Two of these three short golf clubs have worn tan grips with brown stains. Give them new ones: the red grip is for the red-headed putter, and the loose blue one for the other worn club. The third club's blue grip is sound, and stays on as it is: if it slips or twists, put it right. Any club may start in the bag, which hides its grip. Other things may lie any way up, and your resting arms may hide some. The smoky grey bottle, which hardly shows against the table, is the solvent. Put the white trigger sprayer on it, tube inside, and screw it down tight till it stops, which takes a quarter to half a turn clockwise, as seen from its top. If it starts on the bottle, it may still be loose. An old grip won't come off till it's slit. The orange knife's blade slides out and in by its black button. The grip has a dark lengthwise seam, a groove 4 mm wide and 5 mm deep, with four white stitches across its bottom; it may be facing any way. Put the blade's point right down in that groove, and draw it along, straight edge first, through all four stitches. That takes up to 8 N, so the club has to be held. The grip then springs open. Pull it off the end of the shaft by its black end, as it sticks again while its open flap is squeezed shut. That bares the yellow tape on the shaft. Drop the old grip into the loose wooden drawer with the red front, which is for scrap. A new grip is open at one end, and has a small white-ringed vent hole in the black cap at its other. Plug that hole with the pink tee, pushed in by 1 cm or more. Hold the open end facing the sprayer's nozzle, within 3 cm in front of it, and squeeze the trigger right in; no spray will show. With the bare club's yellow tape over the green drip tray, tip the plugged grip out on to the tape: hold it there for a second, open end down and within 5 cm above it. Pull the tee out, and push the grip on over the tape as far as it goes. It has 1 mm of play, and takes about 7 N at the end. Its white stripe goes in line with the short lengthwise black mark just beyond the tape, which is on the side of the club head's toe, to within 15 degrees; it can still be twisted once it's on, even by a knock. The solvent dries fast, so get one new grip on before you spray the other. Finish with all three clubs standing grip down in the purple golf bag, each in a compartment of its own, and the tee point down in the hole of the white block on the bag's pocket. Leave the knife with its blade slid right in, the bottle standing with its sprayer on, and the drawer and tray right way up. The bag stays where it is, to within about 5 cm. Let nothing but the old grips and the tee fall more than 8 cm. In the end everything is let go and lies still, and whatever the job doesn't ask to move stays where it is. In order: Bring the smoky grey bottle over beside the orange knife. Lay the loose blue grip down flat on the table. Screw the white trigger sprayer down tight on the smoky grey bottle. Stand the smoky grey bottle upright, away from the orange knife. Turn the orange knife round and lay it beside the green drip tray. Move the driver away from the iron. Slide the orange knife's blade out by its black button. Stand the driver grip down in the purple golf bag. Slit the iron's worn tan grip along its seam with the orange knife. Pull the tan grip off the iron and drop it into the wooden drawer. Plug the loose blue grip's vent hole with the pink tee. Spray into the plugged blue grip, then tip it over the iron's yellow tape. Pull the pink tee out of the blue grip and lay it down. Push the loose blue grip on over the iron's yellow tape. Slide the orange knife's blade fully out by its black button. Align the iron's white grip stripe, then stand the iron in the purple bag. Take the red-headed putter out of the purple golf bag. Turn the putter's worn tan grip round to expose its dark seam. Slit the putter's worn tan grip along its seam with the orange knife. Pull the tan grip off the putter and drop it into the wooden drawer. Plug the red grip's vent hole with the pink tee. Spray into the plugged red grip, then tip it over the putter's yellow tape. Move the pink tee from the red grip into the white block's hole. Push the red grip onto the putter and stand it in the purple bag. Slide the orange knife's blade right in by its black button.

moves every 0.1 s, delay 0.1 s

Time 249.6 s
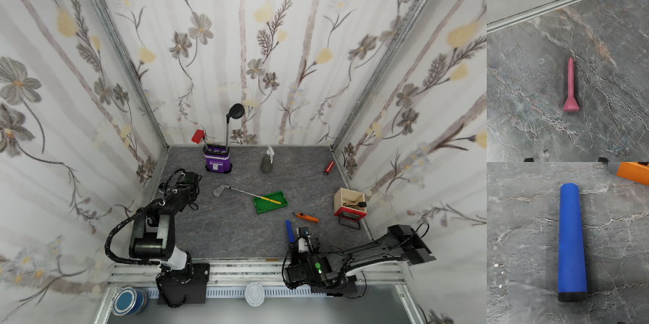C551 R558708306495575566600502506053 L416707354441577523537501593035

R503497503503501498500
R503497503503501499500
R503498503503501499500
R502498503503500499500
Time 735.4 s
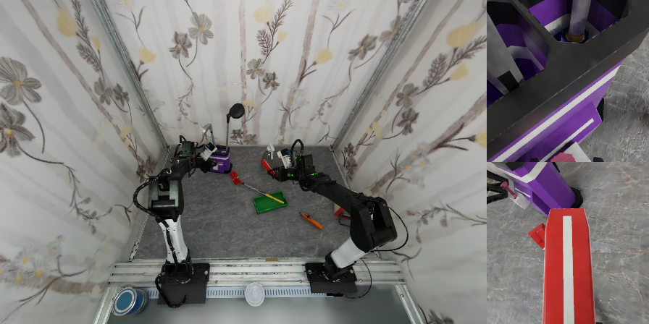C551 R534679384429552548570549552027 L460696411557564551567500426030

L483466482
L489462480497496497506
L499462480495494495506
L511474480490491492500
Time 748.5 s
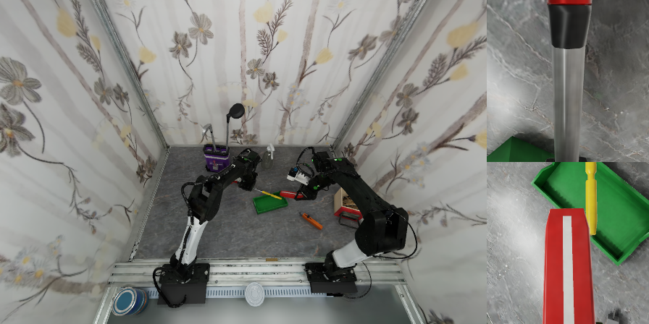C551 R561682350452588497548529583027 L511710377522597505543485589012

L473488476480492502490
L480490481484494501490
L484492483486495501490
L485495484487495500490
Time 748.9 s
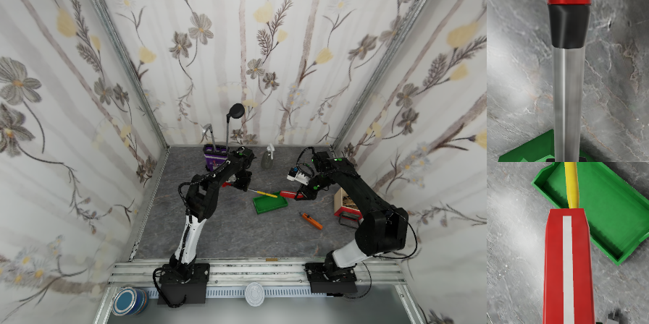C551 R561682350452588497548529583027 L504708372520598493538499593012

R498504499498498502490 L487495486488495500490
R497508498497496504490 L488494489490496500490
R497510498496495506490 L491494491492496500490
R497507497498495505490 L494494493494497499490
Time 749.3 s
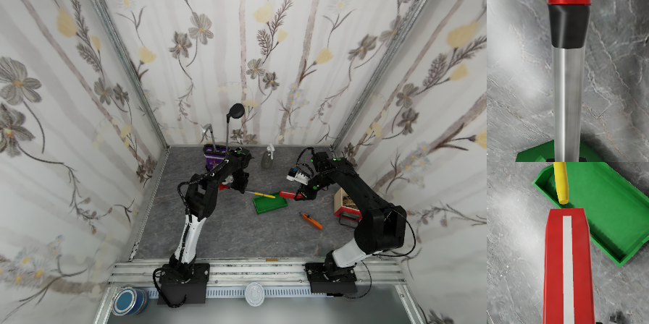C551 R560684350450587495547532583027 L501708370519597486535507593012

R497507495498495506490 L495494494495497499490
R496507494498494506490 L495494495495498499490
R497510494497495507490 L495494495495498499490
R497511493496495506490 L495494496496498499490
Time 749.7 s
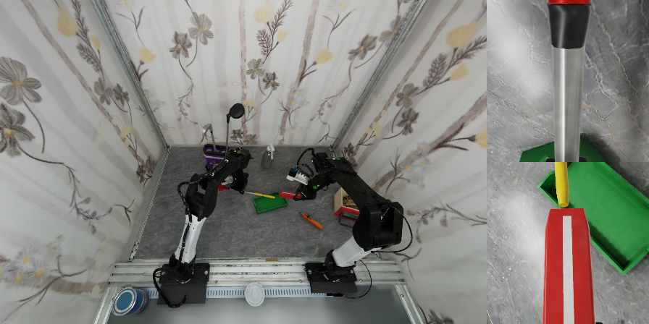C551 R560685351446584492542535584027 L501708369519597484534508593012

R497509492497495505490 L496494497496498499490
R497506493498496504490 L496494497497498499490
R497504493498497503490 L497494497497498499490
R498504494498497502490 L497494497497498499490
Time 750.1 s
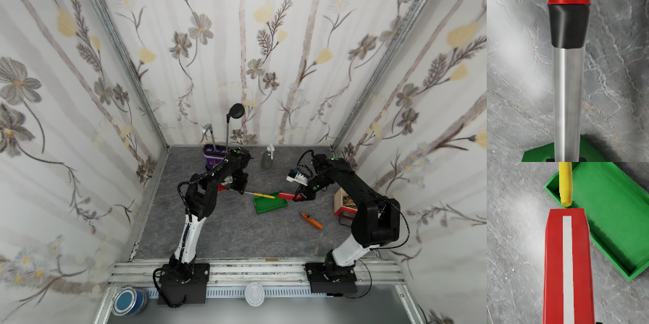C551 R559686350444582490539538584027 L501708369519597484534509594012

R499504494498498502490 L497494497497498499490
R499504494 L497494497497498499490
R499503494 L497494497497498499490
R499503494 L497494497497498499490
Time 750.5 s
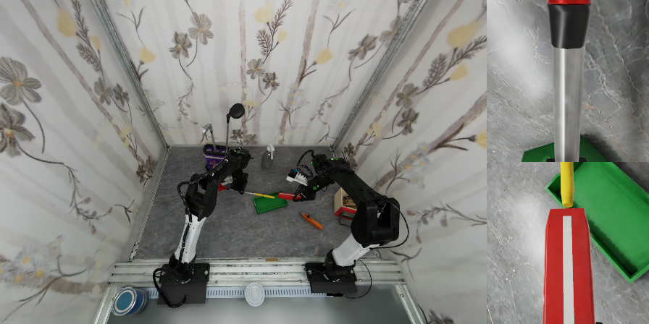C551 R559687351443581489539538584027 L501708369519597484534509594012

R499504493 L497494498497498499490
R499504493 L498495499
R500503494 L499497499
R500502496 L500499498
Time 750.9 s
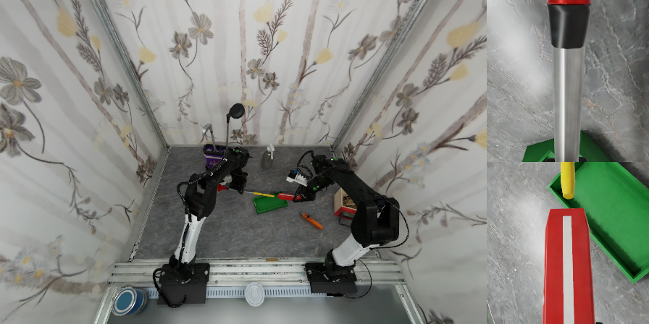C551 R559687350443581488538539584027 L500706369520596482533510594012

R500501496
R499501496
R499501496
R499502496
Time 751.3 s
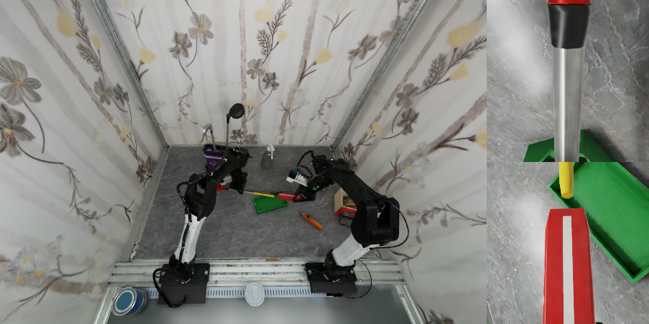C551 R559687350443581489538539584027 L500706368520596482533511594012

R499502496
R499501496
R499501496
R499501496
R499502496
R499502496
R500502496
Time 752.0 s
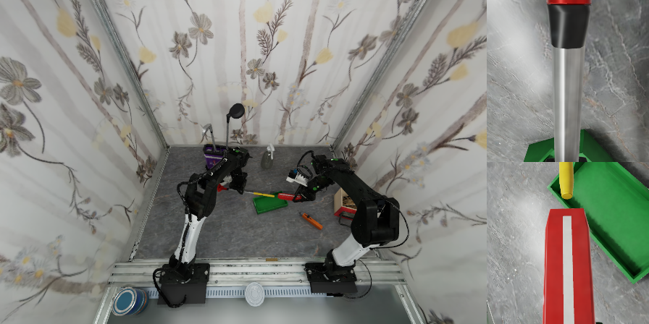C551 R559687350443581488538539584027 L500706368520596481533511594012

R500501496
R500501496
R500501496
R500501496
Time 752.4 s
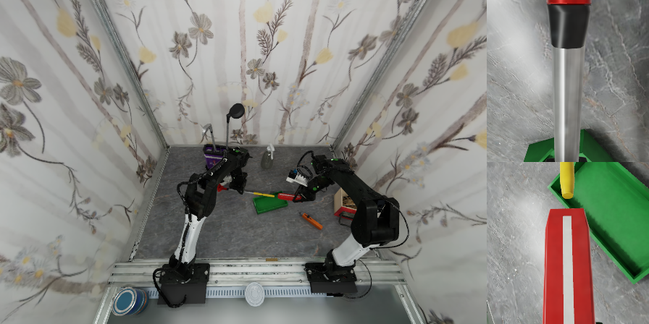C551 R559687350443581488538539584027 L500706368520596481533511594012

R500501496
R500501497
R500500498
hold
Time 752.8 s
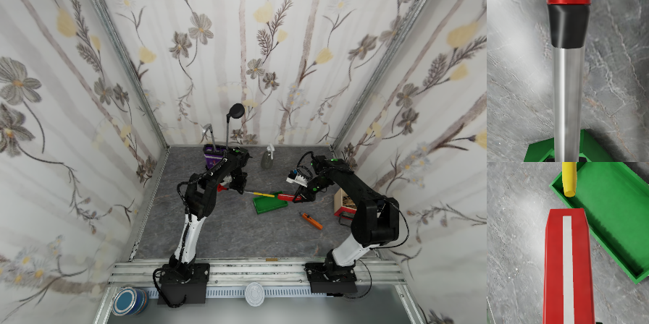C551 R559688349442581488537539584027 L500706368520596481533511594012

hold
R497502500
R495503501
R494504502
R494506504
R492507505
R491508505500501501490
R493506505
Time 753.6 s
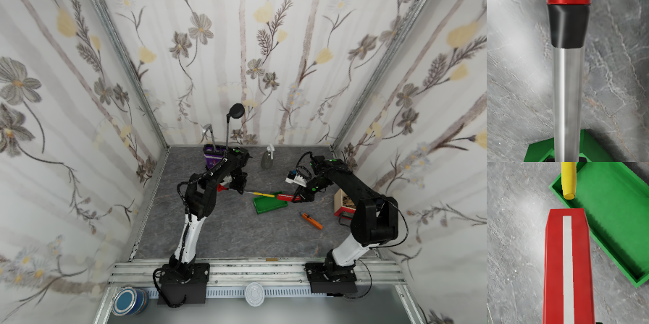C551 R558689350442581487537539584027 L500706368520596481533511594012

R495504504
R496502504
R496502503
R496502502
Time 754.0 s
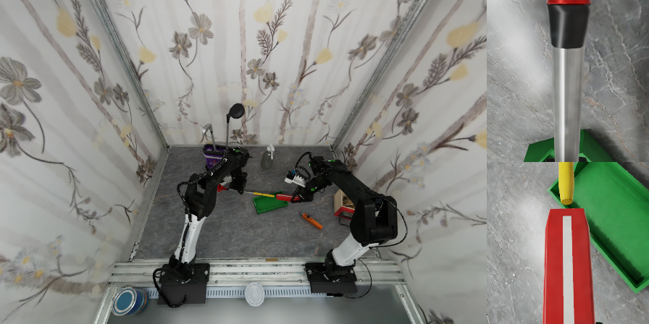C551 R557689350441580488537539584027 L500706368520596481533511594012

R497502502
R497502502
R497502502
R497502502
R497502502
R497502502
R497502502
R498501501
hold
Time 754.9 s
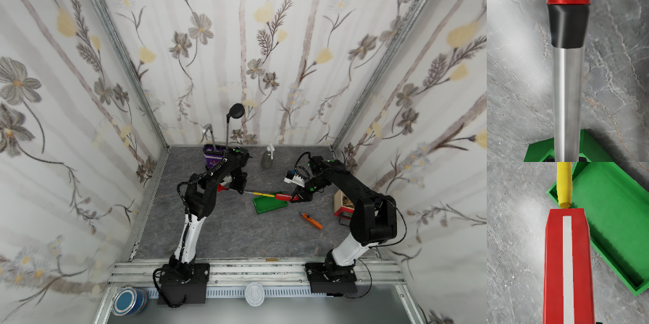C551 R557690351441580488537540584027 L500706368520596481533511594012

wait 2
R498500500
R497500499
R496500499
R496500500
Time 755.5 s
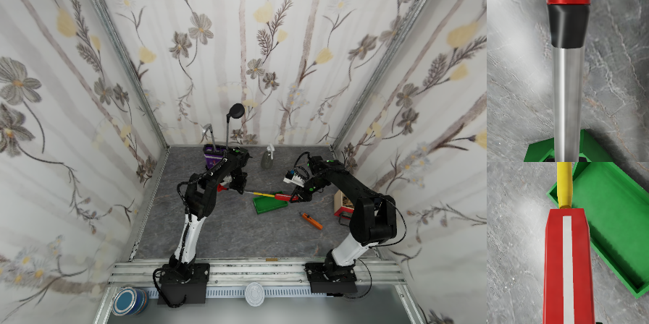C551 R556690350442580488537540584027 L500706368520596481533511594012

R495500501
R495500502
R495501503
R495501503
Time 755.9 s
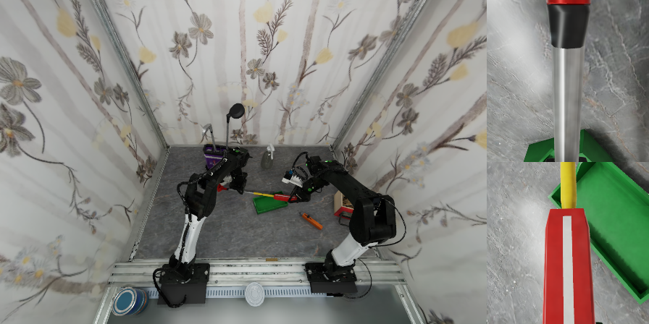C551 R554690351442580488537540584027 L500706368520596481533512594012

R494501503
R494501503
R496501502
R498500501
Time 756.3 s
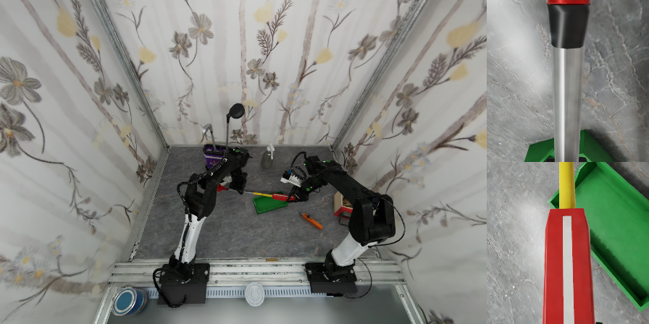C551 R553691351441580488537540584027 L500706368519596481533512594012

hold
hold
hold
R494501502
R489503504
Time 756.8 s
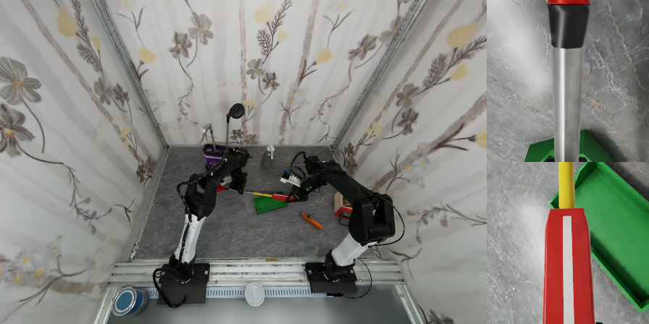C551 R552691351441580488537540584027 L500706368519596481533512594012

R485504506
R483504507
R483503507
R483503507
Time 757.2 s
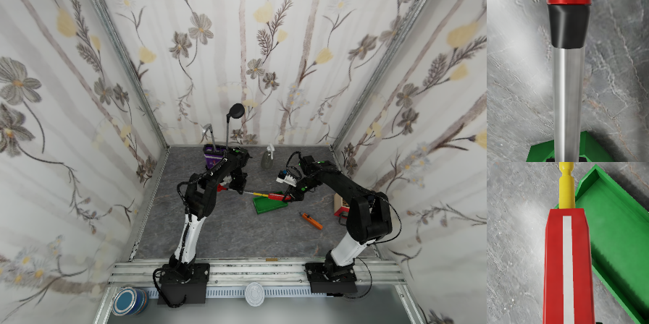C551 R547692353441580488537540584027 L500706368519596481533512594012

R483503508
R483503508 L501500502
R485502508
R487502507
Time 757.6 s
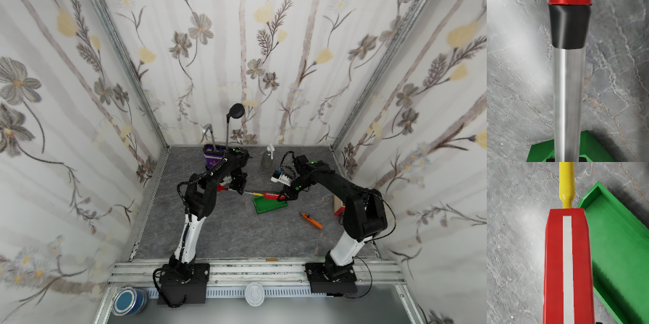C551 R541694354441580488537540584027 L500706368519596481533512594012

R489501506
R493500505
R494500505
R493500505
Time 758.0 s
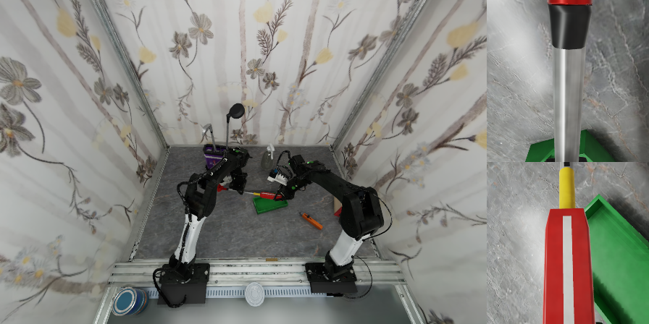C551 R539695355441579488537541583027 L500706368520596481532512594012

R492501505
R491501505
R494500504
R497500503
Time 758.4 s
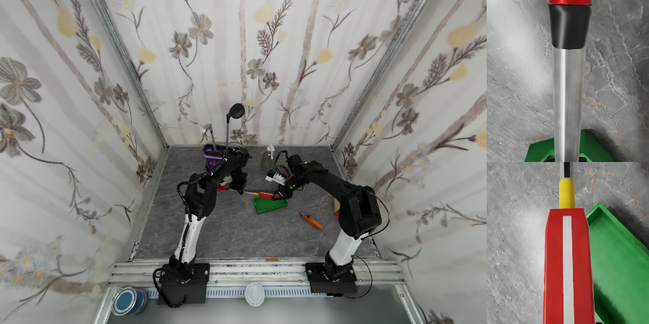C551 R536695356440579488537541583027 L500706368520596481533512594012

R499499503
R499499502
R499499502
R499499502
R499499502
R499499502
R499499502
hold
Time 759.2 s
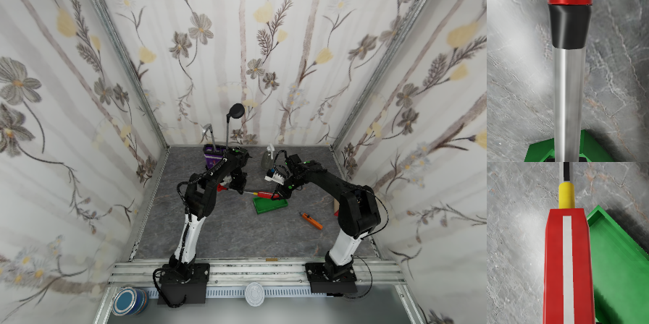C551 R536695357441580488537540584027 L500706368520596481533512594012

hold
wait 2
R496500502
R491501503
R492501503
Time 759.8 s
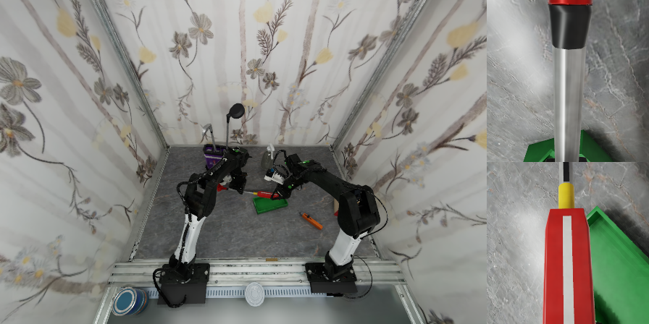C551 R535695357442580488538539584027 L499706369519596482532511594012

R490502503 L502500498
R489503503 L503500498
R487503503 L503500498
R486504504 L504499498
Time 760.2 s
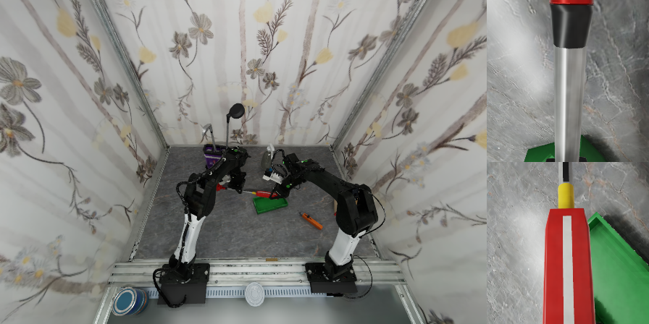C551 R534695358442581488538540584027 L498707369518597482532511594012

R486504503 L506499497
R485504504 L508499496
R486504503 L510499496499501497490
R488503503 L512499495499501496490
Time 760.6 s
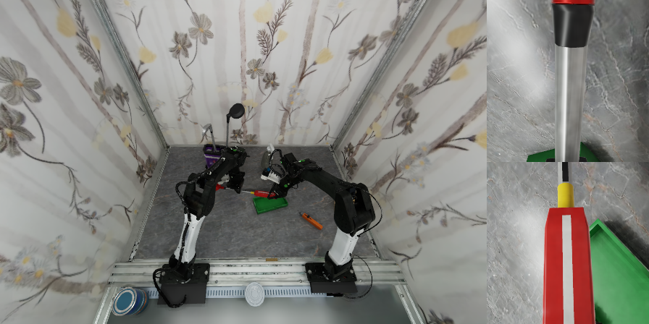C551 R532696358443581487538540583027 L496707370516597483531512594012

R490503502 L513499495499501496490
R491502503 L514498495499500495490
R491502503 L514498495499500495490
R491502503 L514498494499500495490
R491502502 L514498494499500495490
R491502502 L515498494499500495490
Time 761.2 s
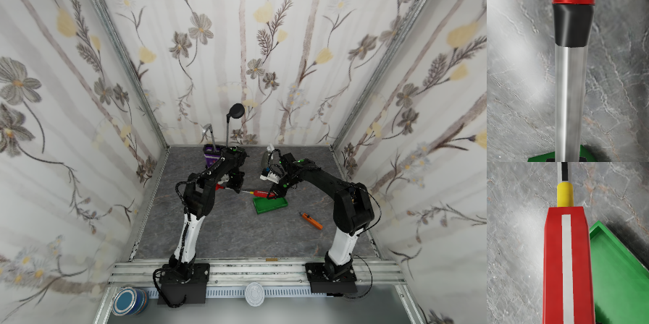C551 R531696358443581487538540583027 L495707370516597483531512594012

R492501503 L515498494499500495490
R493501503 L515498494499500495490
R493501502 L515498494499500495490
R493501502 L516498494499500495490
R493501502 L516498494499500494490
R493501502 L516498494499500494490
R493501502 L516498494499500494490
R494500502 L516497494499500494490
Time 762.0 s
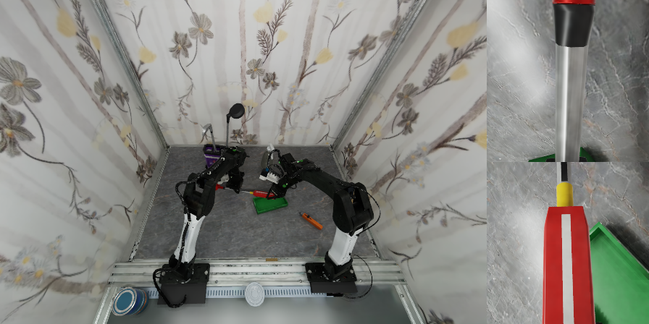C551 R530697358443581487539540583027 L495707370515597483531512594012

R496500502 L516497494499500494490
R497499502 L516496494499500494490
R497499502 L516496494499500494490
R497498502 L516496494499500494490
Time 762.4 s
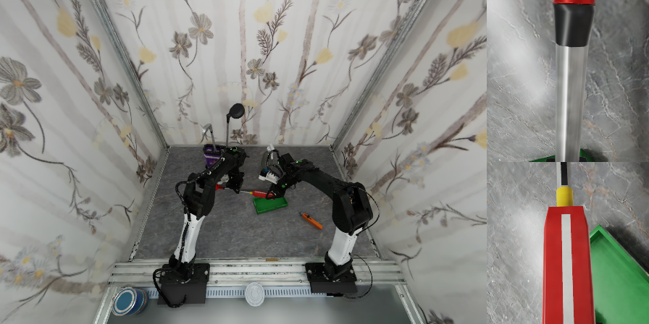C551 R530697359443581487539540583027 L495708370515597483531512594012

R497498502 L516495494499500495490
R497498502 L515495494499500495490
R497498501 L515495494499500495490
R497498502 L515495494499500495490
R497498502501499503490 L515495494499500495490
R497498502501499503490 L515495494499500495490
R499497500502499505490 L518494493498500494490
R501496499503499507490 L521493492498500493490
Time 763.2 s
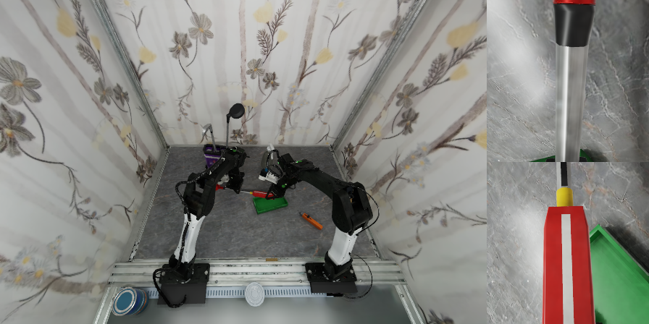C551 R530697359443581488539540583027 L496708370516597483531512594012

R501497498503499506490 L518493493498501494490
R501494499503499506490 L514492495498501493490
R501493500503498505490 L516491494498500492490
R501492500503498505490 L516491494498500492490
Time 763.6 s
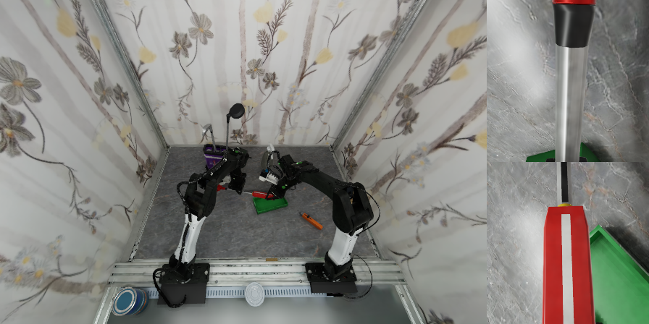C551 R530698358442581488539540583027 L498708369516597483532511594012

R501492500503499505490 L519490493498500491490
R501492500503499505490 L522489492497500491490
R501492500503499505490 L522489492497500490490
R500492500503499505490 L522489492497500490490
R500492501503498505490 L521489493497500490490
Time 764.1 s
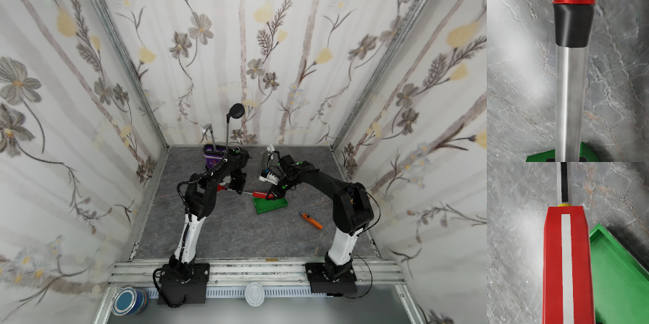C551 R530699358442580488539540583027 L498708369516597483531511594012

R500492501503498505490 L521489493497500490490
R500492501503498505490 L521489493498501490490
R500492501503499505490 L521489493498501490490
R499492501503499505490 L521489493497501490490
R499492501503499505490 L521489493497501490490
R499492501503498505490 L521489493498501490490
R499492501503498505490 L521489493498501490490
R500492501503498505490 L521489493498501490490
R499492501503499505490 L521489493497501490490
R499492501503499505490 L521489492497501490490
R499492501503499505490 L520489493497501491490
R500500500500500500490 L500500500500500500490
hold
hold
hold
hold
L500500500
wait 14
R500500500500500500540
R500500500500500500540 L499500499
R501500500500500500538 L498500499
R507501501499502499508 L486502499500500506490
R510502502498503498500 L479503501500500509490
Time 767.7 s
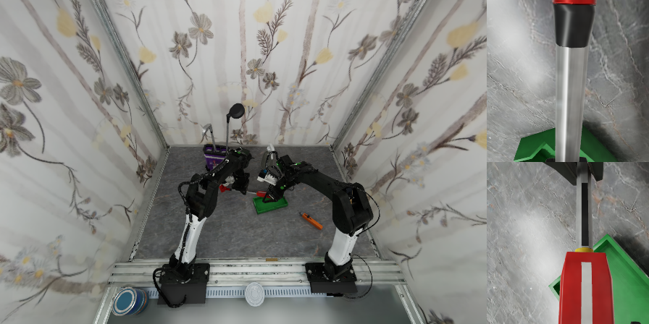C551 R528698358440579488536540584071 L505707368524595483532509594012

R511503501498503497500 L476503501500500510490
R521491502497503497500 L476503501500500510490
R530480504497504497500 L476503501500500510490
R536472504497504496500 L475503501500500510490
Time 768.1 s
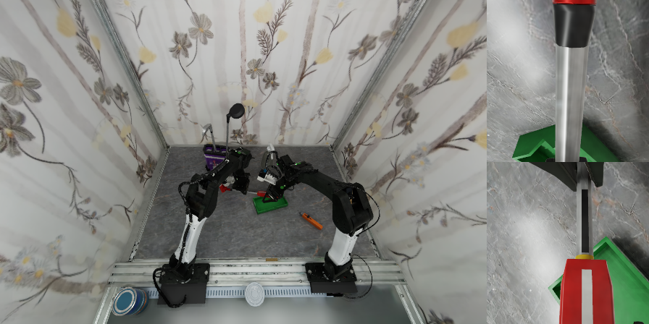C551 R528696358440579488537540584071 L505707368524595483532509594012

R542474501495509494526 L475503501500500510490
R544479494493512492526 L475503501500500510490
R535485490494510493514 L475503501500500510490
R526488492496507494500 L475503501500500510490
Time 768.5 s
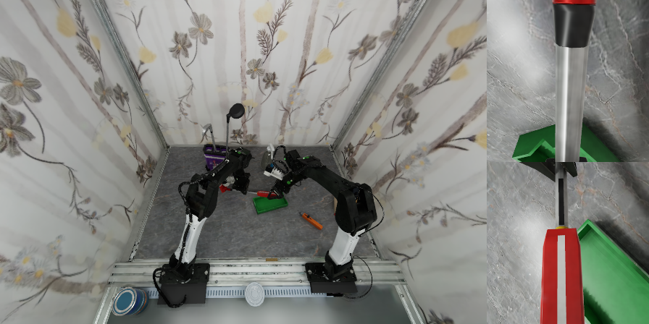C551 R536691360441580490544543579096 L505707368524595483532509594012

R520493493497505494500 L475503501500500510490
R518496495498504494500 L477503500500501510490
R518496496499504494500 L479503500500501509490
R517496497499503495500 L483503502501501507490
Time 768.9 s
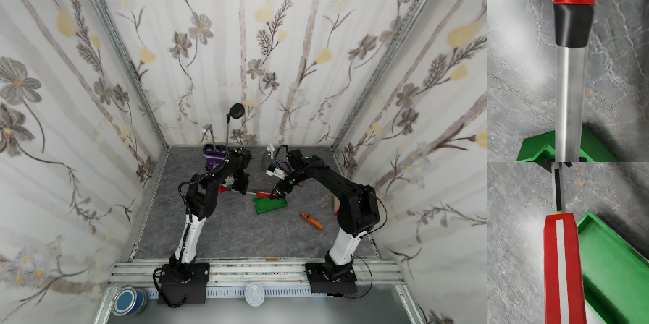C551 R537690360441580489545544578096 L503707367521596482532511594012

R517496497499503495500 L477493509507504504490
R517496497500503495500 L469483515512508502490
R517495497500503495500 L461473520517510501490
R517496497500503495500 L460464525522512500490
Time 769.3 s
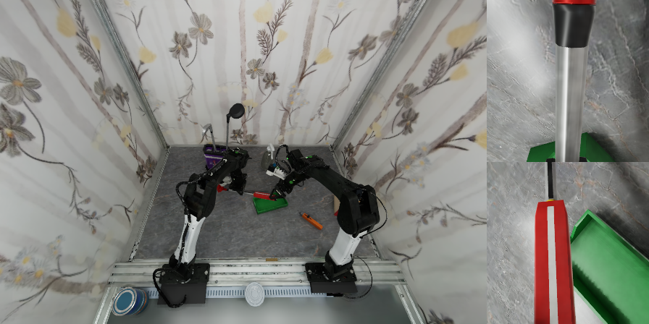C551 R537690360441580489545544578096 L497706369521597484535508593012

R517496497500503495500 L461463524525513500490
R517495497500503495500 L462466522525514501490
R517496497500503495500 L461469520524514503490
R517496497500503495500 L461470522525514505490
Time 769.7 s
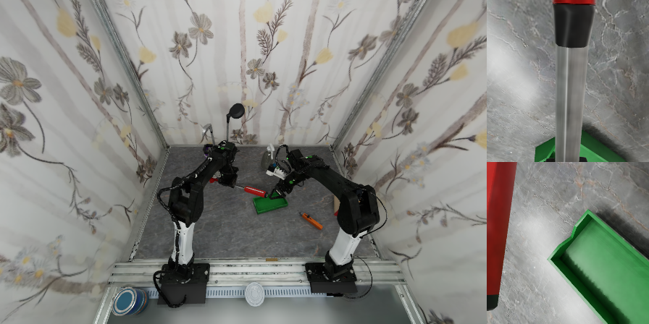C551 R537690360441580489545544578096 L487695373524597501544488589012

R517496497500503495500 L460469521525514506490
R517496497500503495500 L459468519526514507490
R517496497500503495500 L459467518526513509490
R515496497500503496500 L458468517526512510490
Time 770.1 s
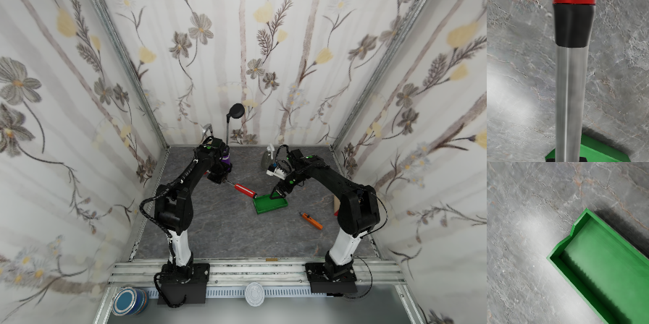C551 R538690360442581490547543577096 L476686375524596516554473580012

R511498497499502497500 L459468517526512511490
R506501497 L459468516526511512490
R503503497 L462468518526511512490
R502503498 L466468521526510511490
